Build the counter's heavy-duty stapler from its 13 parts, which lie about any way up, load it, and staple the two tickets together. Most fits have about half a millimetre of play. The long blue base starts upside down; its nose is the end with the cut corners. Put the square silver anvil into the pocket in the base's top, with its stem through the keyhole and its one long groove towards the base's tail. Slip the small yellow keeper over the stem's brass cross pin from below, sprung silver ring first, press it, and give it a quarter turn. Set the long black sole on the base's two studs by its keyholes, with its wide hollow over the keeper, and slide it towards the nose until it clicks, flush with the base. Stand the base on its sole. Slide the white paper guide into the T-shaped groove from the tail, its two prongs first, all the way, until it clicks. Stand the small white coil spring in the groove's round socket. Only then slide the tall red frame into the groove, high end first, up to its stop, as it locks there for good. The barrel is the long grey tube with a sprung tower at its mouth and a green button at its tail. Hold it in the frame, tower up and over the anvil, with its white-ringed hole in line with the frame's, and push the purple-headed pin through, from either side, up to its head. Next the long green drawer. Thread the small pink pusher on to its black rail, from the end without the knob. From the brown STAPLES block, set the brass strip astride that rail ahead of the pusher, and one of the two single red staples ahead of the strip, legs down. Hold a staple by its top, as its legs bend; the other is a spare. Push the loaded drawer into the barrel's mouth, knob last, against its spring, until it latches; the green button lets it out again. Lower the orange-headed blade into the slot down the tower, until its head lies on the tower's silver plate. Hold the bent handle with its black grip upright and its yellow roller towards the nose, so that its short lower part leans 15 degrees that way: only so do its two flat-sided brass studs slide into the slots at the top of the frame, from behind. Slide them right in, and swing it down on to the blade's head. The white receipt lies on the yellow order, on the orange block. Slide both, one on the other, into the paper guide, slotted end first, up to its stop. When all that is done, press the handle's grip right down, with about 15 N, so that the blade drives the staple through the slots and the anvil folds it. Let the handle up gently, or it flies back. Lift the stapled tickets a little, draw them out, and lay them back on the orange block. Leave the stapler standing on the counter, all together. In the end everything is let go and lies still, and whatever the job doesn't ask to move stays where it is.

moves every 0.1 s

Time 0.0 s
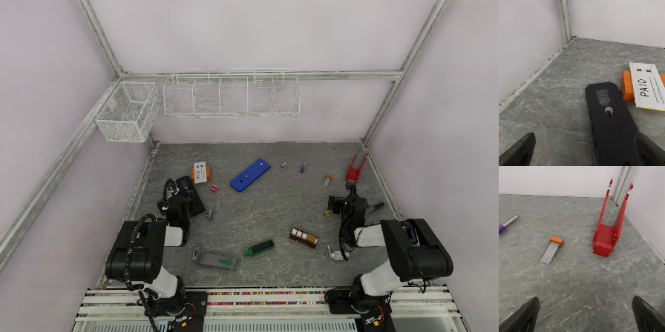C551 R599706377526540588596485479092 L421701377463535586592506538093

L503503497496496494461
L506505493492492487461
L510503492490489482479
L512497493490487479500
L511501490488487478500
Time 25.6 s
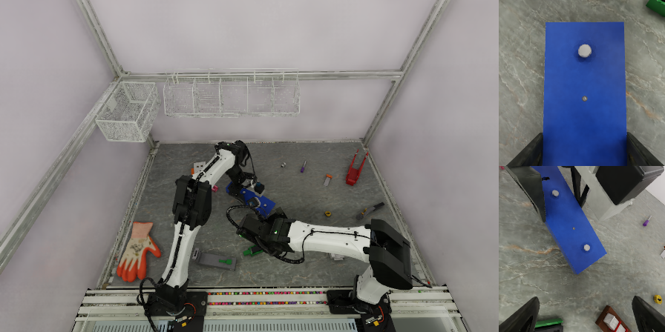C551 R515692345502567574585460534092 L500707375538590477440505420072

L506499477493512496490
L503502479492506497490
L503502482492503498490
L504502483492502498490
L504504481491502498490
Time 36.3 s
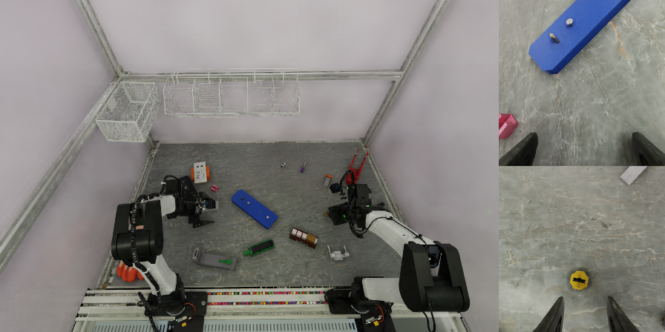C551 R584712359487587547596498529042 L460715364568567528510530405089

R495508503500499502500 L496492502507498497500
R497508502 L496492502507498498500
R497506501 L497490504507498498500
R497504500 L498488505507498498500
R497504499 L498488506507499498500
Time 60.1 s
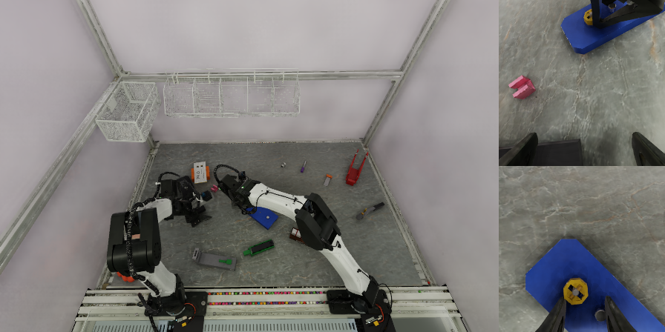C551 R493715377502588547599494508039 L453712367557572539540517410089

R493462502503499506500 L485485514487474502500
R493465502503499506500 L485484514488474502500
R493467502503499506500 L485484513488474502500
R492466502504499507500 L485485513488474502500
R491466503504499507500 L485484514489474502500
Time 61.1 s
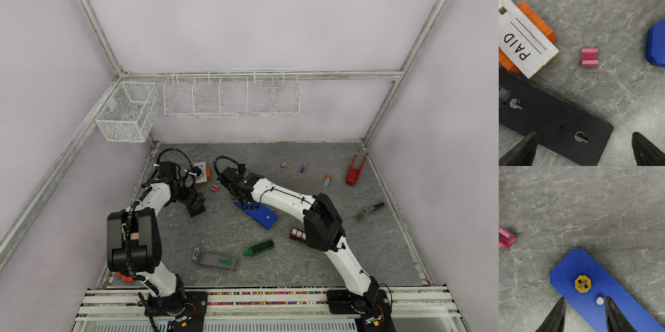C551 R492704378496586551600499508039 L442704377529586541585496447089

R499509497 L485498509485474502500
R500508498 L485497508486474503500
R500508499 L486497508486474503500
R501508499 L486498506486474503500
R501508499 L487499505486474503500
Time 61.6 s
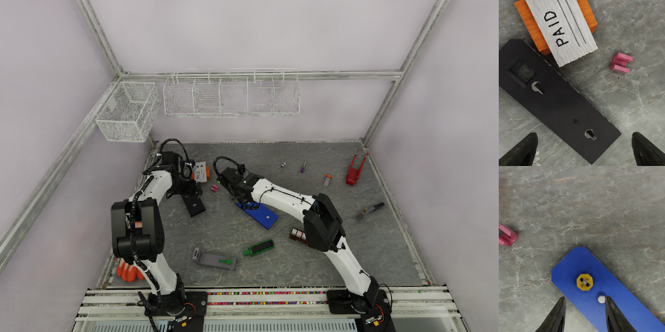C551 R491704377496586551600500508039 L436703381517593533596491475089

R501507500 L487500504486474503500
R501507500 L488501503486475503500
R501507500 L489502503486475503500
R501506500 L490503502486475503500
R501504500 L491505500486475503500
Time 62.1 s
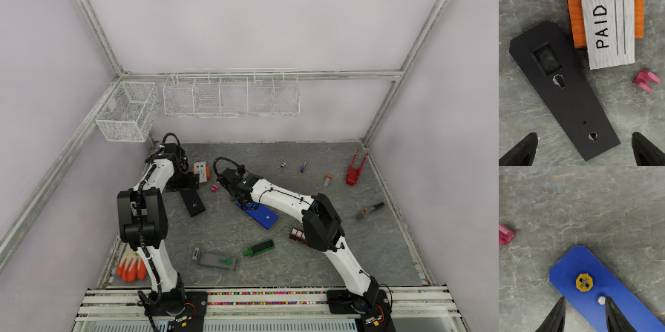C551 R491705377497587550600499508039 L432704385508597521599491506089

L492506499486474503500
L493508498486474503500
L494509497485475503500
L495510498486475503500
L496512499486475503500
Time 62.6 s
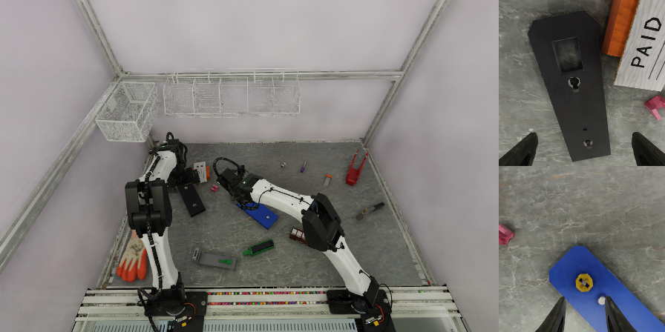C551 R491706377497587550600499508039 L430707387504599509594493533089

L498513498490481503500
L499512497493487503500
L500510496495492503500
L500507497497495503500
L500509497497497503500
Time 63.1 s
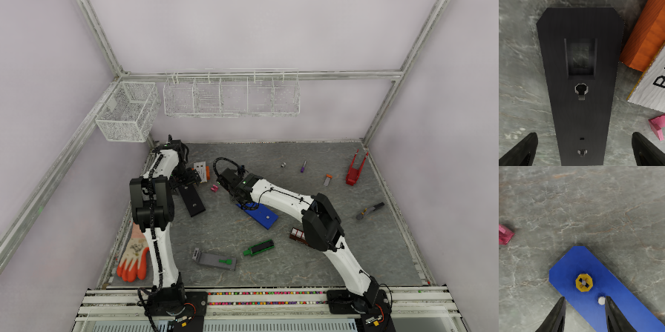C551 R491706377497587550600499508039 L429711387503600503587496549089

L500510496497499503500
L500512495496500503500
L500512495496500503500
L500511495497500503500
L500509495497500503500
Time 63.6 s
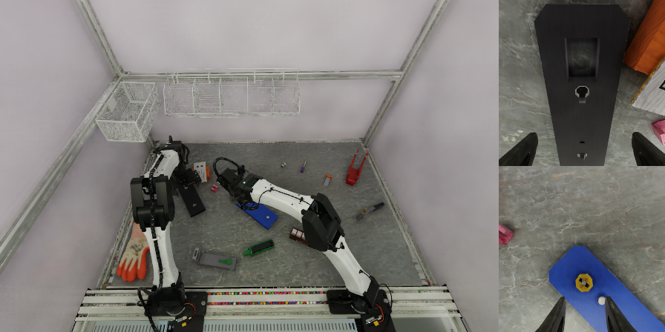C551 R491706377497587550600499508039 L429712387503600501587496549089

L500508496497500503500
L500507496497500503500
L500507496498500503500
L500505496498500503500
L500504497
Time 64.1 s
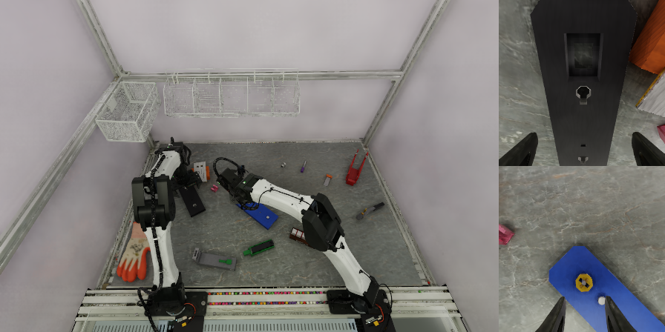C551 R491706377497587550600499508039 L430714387501600500587499549089

L499501498
hold
hold
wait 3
L501505502
L501509504501501499500
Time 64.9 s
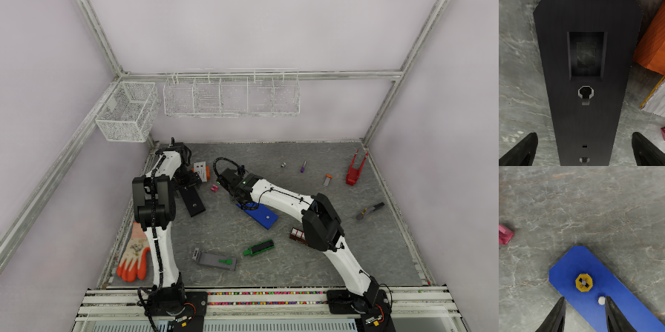C551 R491706377497587550600499508039 L429714386500600499587500549089

L501511505
L501511505502501499500
L502510503
L502509501501501499500
L502508500
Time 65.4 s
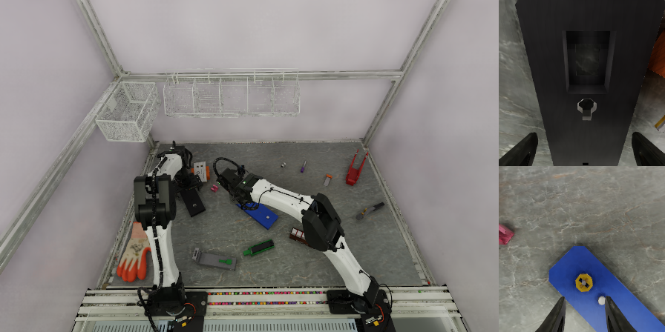C551 R491706377497587550600499508039 L429719386500600499587500549089

L502506501500501499500
L502504501
L502502502
L502500502
L502500502
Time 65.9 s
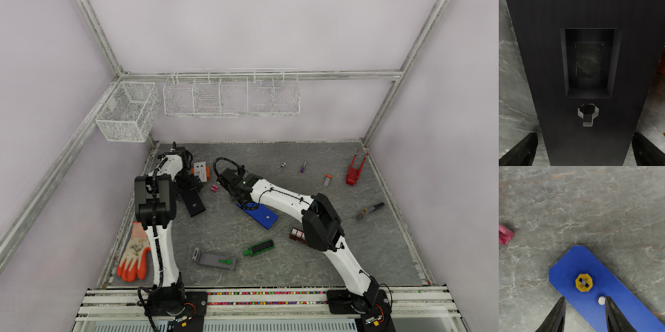C551 R491706377497587550600499508039 L429720386500600499587501549089

L502499502
L502499502
L502499502
L501499502
L501499502
L501499502
L500499502
L500498502
L500499502
L500499502501500500460
L500499502501500500460
L500499502501500500460
L500499501500500500460
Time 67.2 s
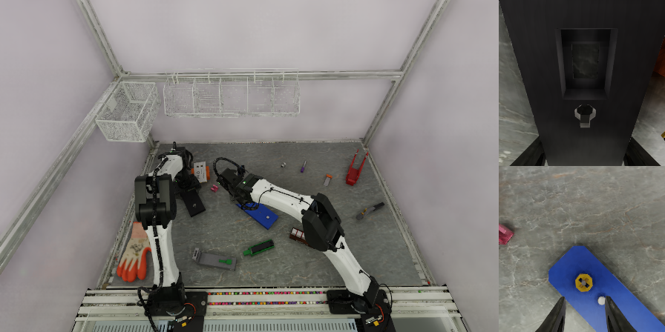C551 R491706377497587550600499508039 L430720386500600499587500549068

L500499501500500500460
L500499501500500500460
R506499501500498500500 L500490497499500500490
R512498501499496501500 L501481493497500499490
R524494501498496501500 L503467494500501498490
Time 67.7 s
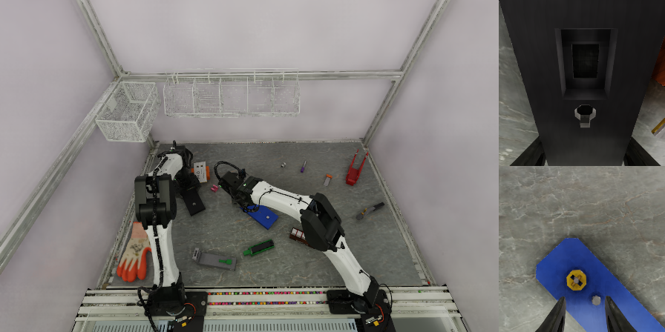C551 R493710376499588547599495510039 L430719387500600500587500549068

R530479505499496504500 L504456495504502496490
R525467509502497507500 L504455494505502495490
R525465509503497508500 L507445495511503493490
R527471506502496507500 L512438498516504491490
R528479503500496505500 L512440498517505490490
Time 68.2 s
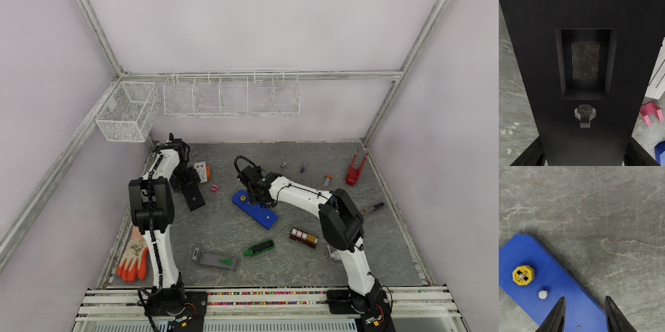C551 R511708376500591543599494512039 L433705387507599508589490544068

R527481503499495504500 L515444493517505488490
R527480505500496504500 L517450490516506486490
R520481504501496504500 L515462490513505488490
R516481503502497504500 L518460493516507486490
R514481504502497504500 L522457494518508484490
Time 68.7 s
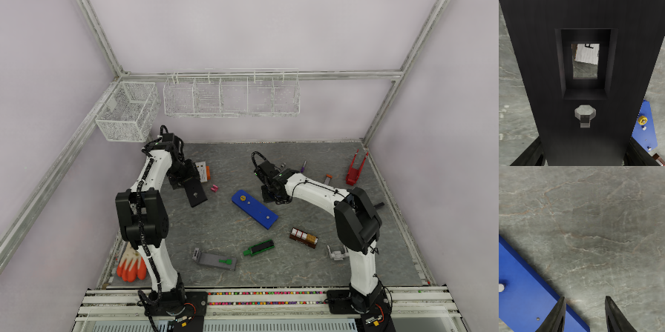C551 R523707377501592539599493514039 L438692385521596520589473537068

R508483503502497504500 L517464495515506487490
R503483503502497506500 L520460495517507485490
R500483505503498507500 L524458495519508483490
R495477500502496514540 L530457491520510480490
R489471496502494521540 L533452491521511478490
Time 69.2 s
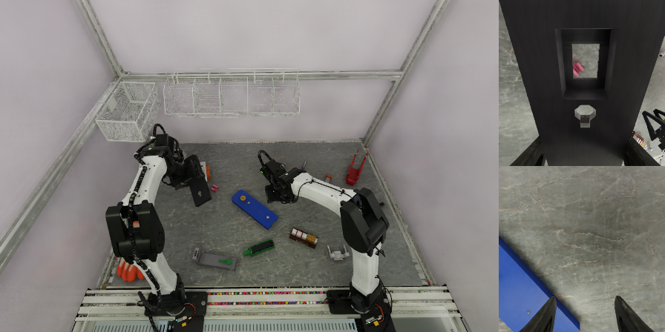C551 R527706376496593537599497517068 L447681380541586531584451523068

R485464491502492528523 L537451491522511477490
R481460490503491531500 L540452491521512476490
R481466495503492525500 L530463494517509481490
R479467495503492525500 L532463494517510480490
R479467493502491527500 L535462492517510478490
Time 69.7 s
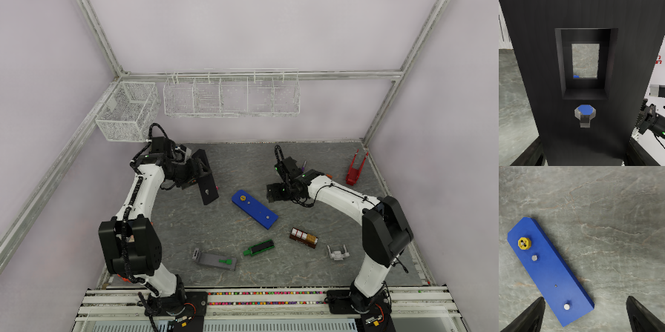C551 R526699371470589534595523522081 L457672377561569538573432507068

R482464487501491530500 L541459487518512475490
R482457487502491532500 L546454485519514474490
R480453487503490534500 L547452484520515473490
R478454486502489534500 L547452484520515473490
R479455485501489534500 L547455482519515472490
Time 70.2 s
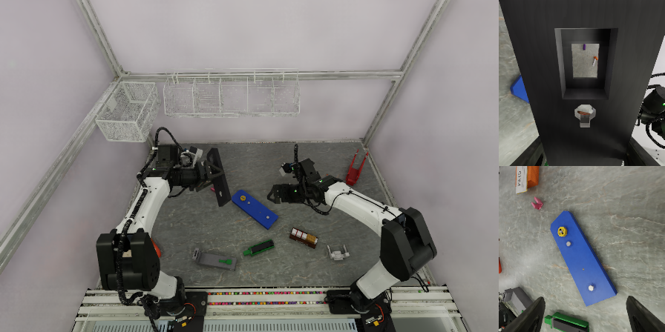C551 R524691365442576528581552527081 L472665372581546536552415490068

R479455485501489534500 L548455481519516472490
R482461490502492527500 L534460485517513478490
R482459489503491528500 L534460486517512479490
R482457488503490529500 L536461485518511478490
R483456485503489532500 L540472482517511477490
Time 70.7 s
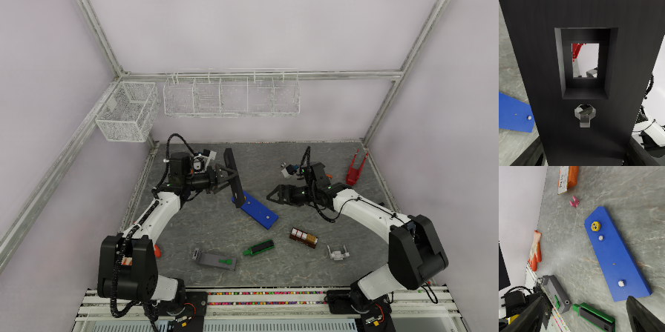C551 R521685360421558521562573529081 L487662368593522530529406480068

R483453485503489533500 L543478479517512477490
R482452485503488534500 L530484485517509482490
R482450486504488535500 L518492491516506487490
R481450485505487535500 L508495493514504491490
R480451484505486534500 L502493494512503494490
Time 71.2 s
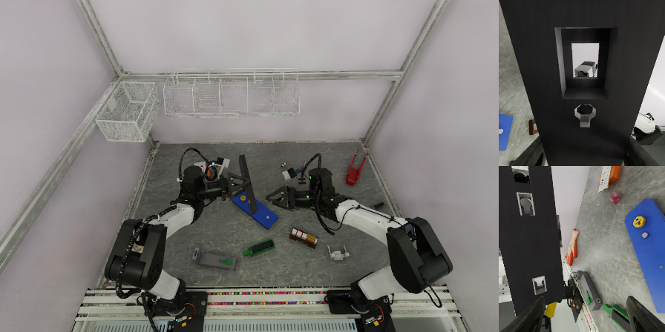C551 R517678355405529513531590529081 L498666365597507523513404474068

R480453487506487534500 L500488493511502495490
R480457490505489533500 L500487492510502496490
R481463492506491527500 L500488492509502497490
R482463492507493522500 L500489493508502498490
R486463494509495518500 L500490493507502498490
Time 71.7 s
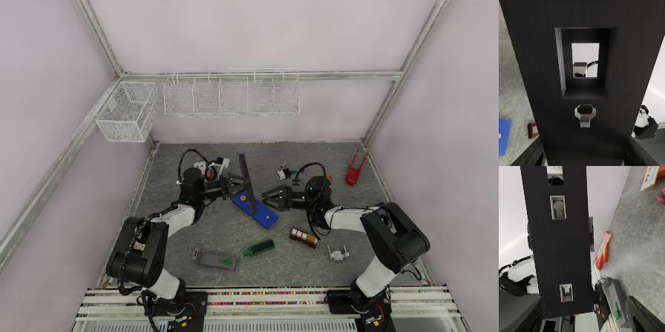C551 R510673354400501506503596528081 L498665364597504523511405471068

R490469494509496514500 L500490493507502498490
R491476495507497509500 L500491494507502498490
R490480496507497507500 L500491495506501499490
R489482496506498505500 L500491497505500499490
R489483498506498504500 L500494498503500499490
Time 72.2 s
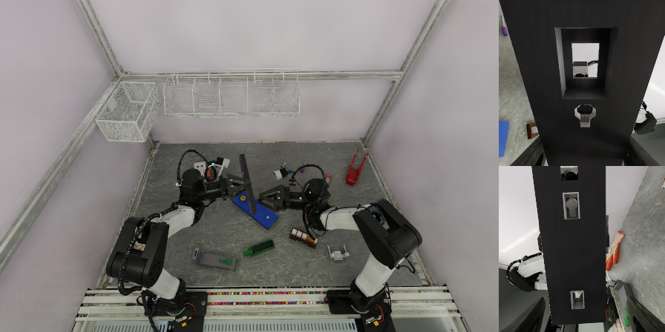C551 R507670352400495503496595530081 L498664363598502521509406467068

R492483500506499504500 L500494498
R494484502506500504500 L500495499
R496486502505500504500 L500497500
R496486502505500504500 L499499500
R496486501505499504500
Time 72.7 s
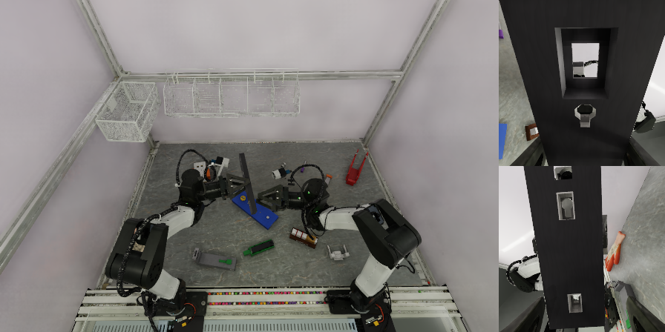C551 R506670352400494503495595530081 L498663363598501521508407465068

R496485501505499504500
R497487501505499503500
R499491500504500502500
R500496500
hold
